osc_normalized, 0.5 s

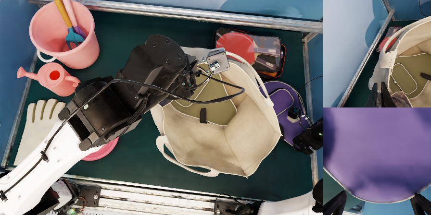R 281 -521 43, -17 -14 -98, 65 -76 0, 96. L 369 -38 390, 69 -52 -51, -73 -46 -51, 7. Camera 150 7 803, 25 2 -97, 11 -99 1

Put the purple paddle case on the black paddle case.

[0.013, 0.003, 0.221, -0.003, -0.030, 0.000, -0.99, 0.000, 0.000, 0.000, 0.000, 0.000, 0.000, 1.00]
